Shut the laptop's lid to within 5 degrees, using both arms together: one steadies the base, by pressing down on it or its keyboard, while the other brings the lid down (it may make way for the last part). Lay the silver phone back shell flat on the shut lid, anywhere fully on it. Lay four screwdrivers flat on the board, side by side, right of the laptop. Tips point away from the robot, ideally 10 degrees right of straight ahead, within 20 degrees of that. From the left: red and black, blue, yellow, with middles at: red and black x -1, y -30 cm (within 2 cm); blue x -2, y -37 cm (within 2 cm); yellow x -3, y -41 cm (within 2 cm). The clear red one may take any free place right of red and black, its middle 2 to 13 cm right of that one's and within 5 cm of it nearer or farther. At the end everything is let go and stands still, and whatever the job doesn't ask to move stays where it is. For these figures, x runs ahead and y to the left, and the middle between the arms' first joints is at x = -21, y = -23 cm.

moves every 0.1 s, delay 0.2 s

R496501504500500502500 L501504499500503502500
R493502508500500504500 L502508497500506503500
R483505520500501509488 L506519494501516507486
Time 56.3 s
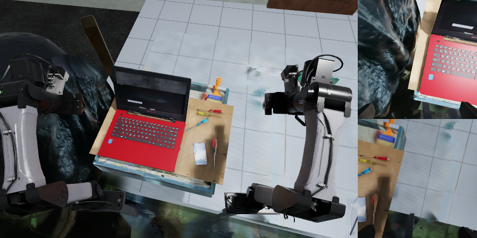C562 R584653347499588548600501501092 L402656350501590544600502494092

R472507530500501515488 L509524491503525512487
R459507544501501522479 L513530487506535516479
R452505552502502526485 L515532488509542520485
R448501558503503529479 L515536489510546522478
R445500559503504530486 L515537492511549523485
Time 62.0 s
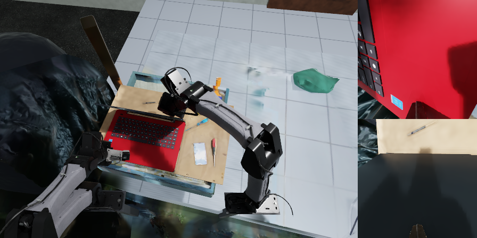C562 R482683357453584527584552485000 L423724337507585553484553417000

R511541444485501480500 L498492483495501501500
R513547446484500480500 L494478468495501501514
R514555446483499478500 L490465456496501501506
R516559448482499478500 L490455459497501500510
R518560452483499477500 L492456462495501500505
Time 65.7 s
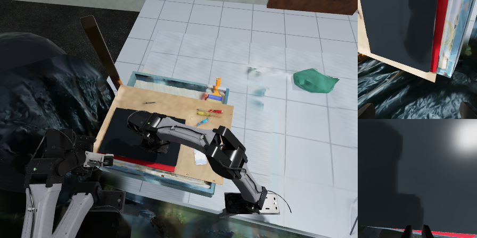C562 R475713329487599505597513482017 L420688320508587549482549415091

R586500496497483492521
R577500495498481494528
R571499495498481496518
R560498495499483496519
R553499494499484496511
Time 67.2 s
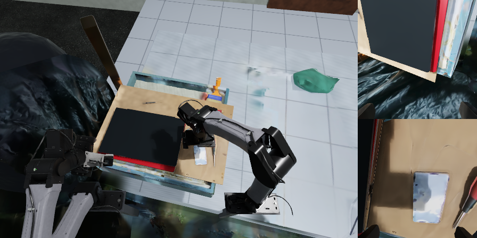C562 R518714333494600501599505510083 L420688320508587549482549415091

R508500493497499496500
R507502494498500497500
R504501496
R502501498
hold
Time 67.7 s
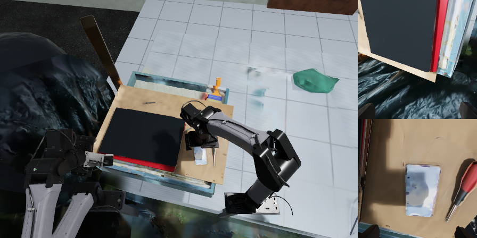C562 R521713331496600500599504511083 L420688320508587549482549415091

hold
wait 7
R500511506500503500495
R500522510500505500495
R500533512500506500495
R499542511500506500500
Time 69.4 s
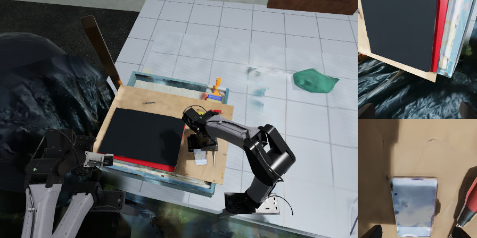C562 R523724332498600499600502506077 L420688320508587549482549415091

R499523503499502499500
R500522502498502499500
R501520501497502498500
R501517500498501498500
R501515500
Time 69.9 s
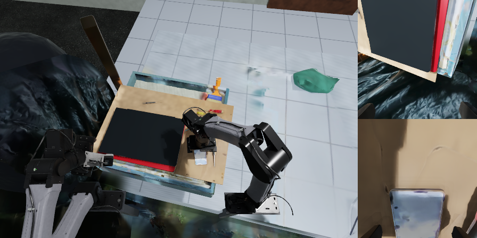C562 R522728333497600500600503506077 L420688320508587549482549415091

R500513500
R500513500
R500513500
R500513500
R501511500
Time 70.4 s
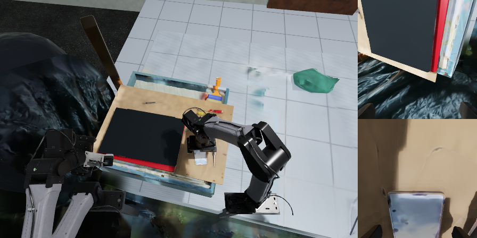C562 R522729333498600500600502506077 L420688320508587549482549415091

R500506500
R500505500
R500505500
R500505500499501500495
R500505500499501500495
R501505500499501500490
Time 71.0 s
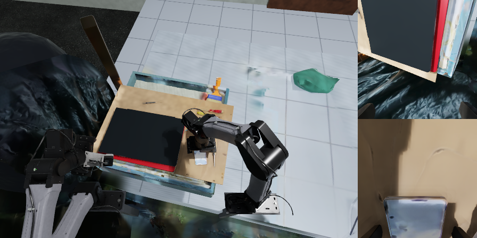C562 R522730333498600499600502506076 L420688320508587549482549415091

R502505500499501499490
R502504499499501499490
R502504499499500499490
R502503498499500499490
R502503498499500499490
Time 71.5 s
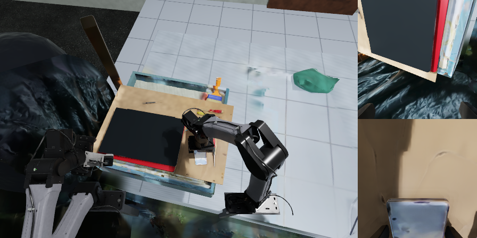C562 R522730333497600499600503505060 L420688320508587549482549415091

R503503498499500499490
R503503498499500499495
R502503498499500499495
R502503498499500499495
R502503498499500499505
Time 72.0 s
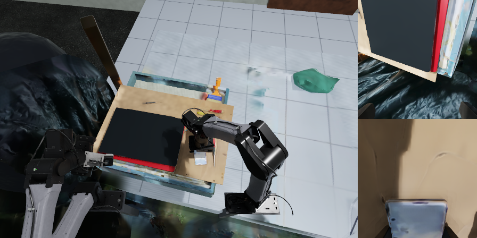C562 R522730334497600499600503505055 L420688320508587549482549415091

R503503498
R503503498
R503503498
R502503498
R502503498
R502503498
R502493498
R502482498
R501460499
R500438500
R491425504501500501500
R487421504503500502500
R475439502
R464457500
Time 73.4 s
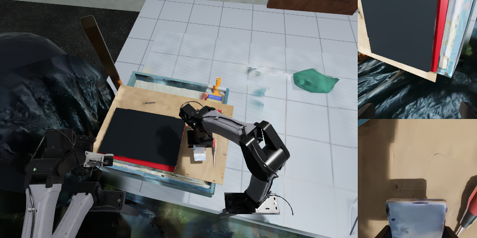C562 R520719336498600499600502504055 L420688320508587549482549415091

R450476502
R443492505496499498500
R441498507497500498500
R440496509
R447495507
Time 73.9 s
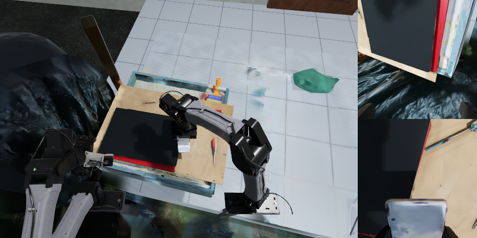C562 R500710342497600501600503505055 L420688320508587549482549415091

R454497504
R467503500497501499500
R473507498497500498500
R483509495497500498500
R488509493
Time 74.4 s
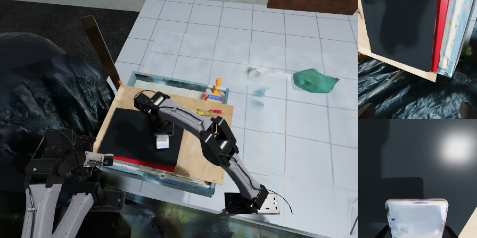C562 R479715348497600502600503504055 L420688320508587549482549415091

R494505491
R495502493
R495500494
R495502494
R495499494
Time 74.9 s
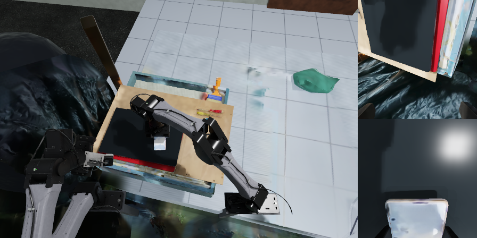C562 R476721348499600500600501503055 L420688320508587549482549415091

R494496494
R494495494
R495495494
R495495494500498502514
R495495494499498502514
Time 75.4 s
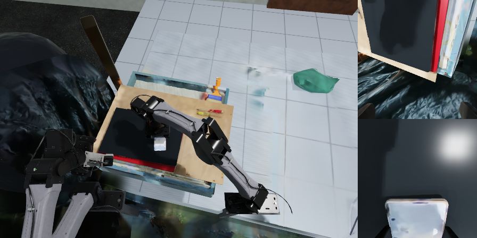C562 R476722348499600500600501502055 L420688320508587549482549415091

R496494494500498502510
R495493495
R495494495
R495494495
R495494495
R496494495
R497494496
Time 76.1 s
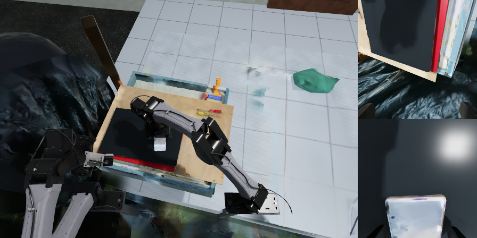C562 R476723347499600500600501503068 L420688320508587549482549415091

R499494499
R500494500
R501494501
R501494502
R501495502
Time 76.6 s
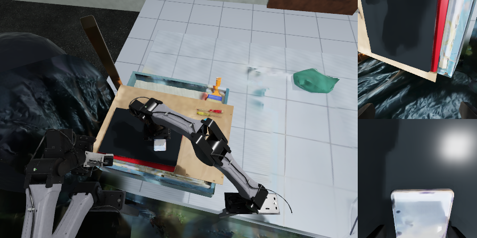C562 R475723346499600500600501504068 L420688320508587549482549415091

R501495502
R502495503
R502495503
R502496502
R501498501
hold
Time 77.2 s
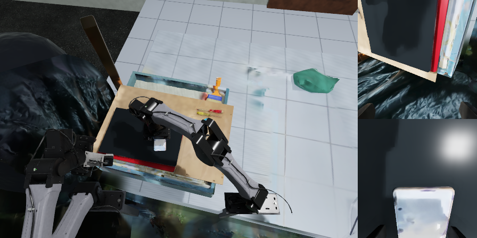C562 R475722345498600500600502504068 L420688320508587549482549415091

hold
hold
R501489500
R501478500
R506463498
R511454496500501500500
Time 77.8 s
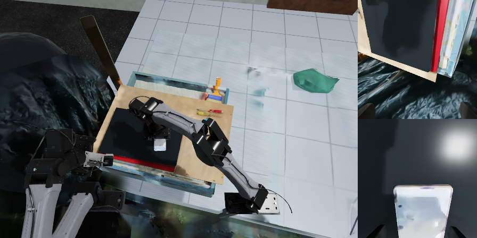C562 R475720345498600500600502505068 L420688320508587549482549415091

R532467486499503499495
R548478481499505499495
R562493477500507500490
R558503484502508502490
R553511488504508504490
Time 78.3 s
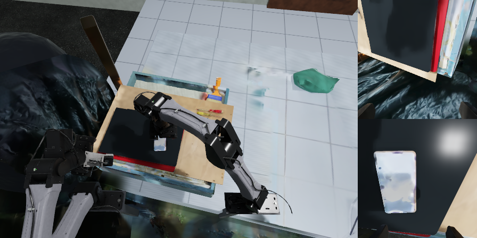C562 R487707339500600498600500503062 L420688320508587549482549415091

R550514489504507504490
R551514488504507504490
R552512488504506504490
R548511489504506504490
R545511490504505503490
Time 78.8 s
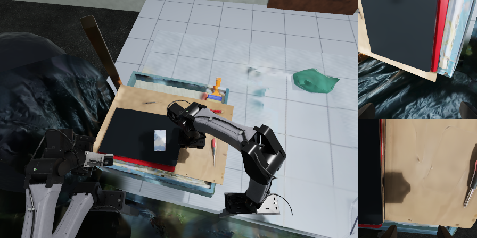C562 R515709329501600497600499493043 L420688320508587549482549415091

R535510493503503502490
R529510495502502502490
R519508499502501501490
R513508500501501501490
R505506502501500501490
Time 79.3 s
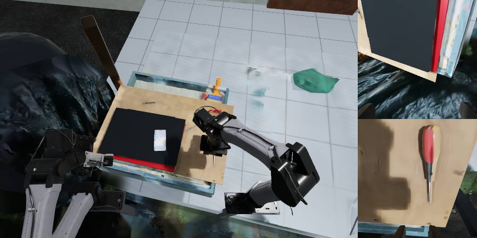C562 R533711324498600499599501486027 L420688320508587549482549415091

R501506503501500501493
R499506504
R499506504
R499505504
R499505504
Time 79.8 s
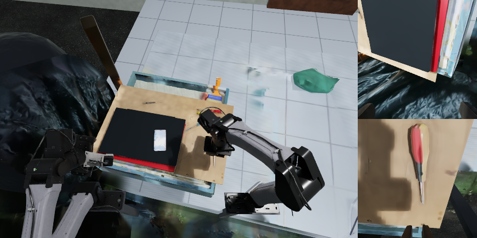C562 R536712323498600500599502486013 L420688320508587549482549415091

R499504503
R500504502
R500503501
R500503500
R500502500
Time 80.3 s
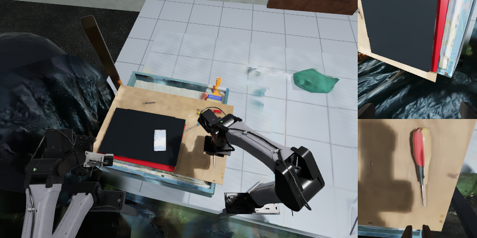C562 R536712324497600501599503485013 L420688320508587549482549415091

R500502499
R501502499
R501502499
hold
hold
hold
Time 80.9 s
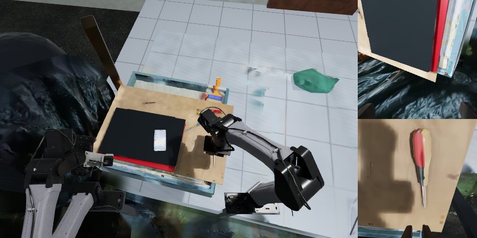C562 R536713324497600501599503485013 L420688320508587549482550415091

hold
R502501506500499499507
R504502513500499499507
R508503526500497500519
R508501538502496501515
R506499547504494502521
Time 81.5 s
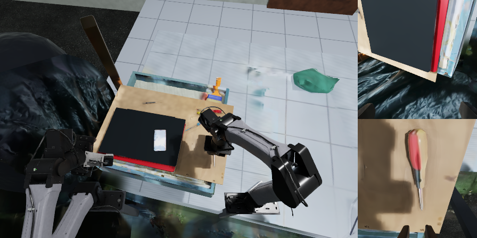C562 R538715325499600498599501485022 L420688320508587549482550415091

R503499549505493503514
R501505538505493502510
R499511528504494502500
R497516518504496502500
R496520514504497502500
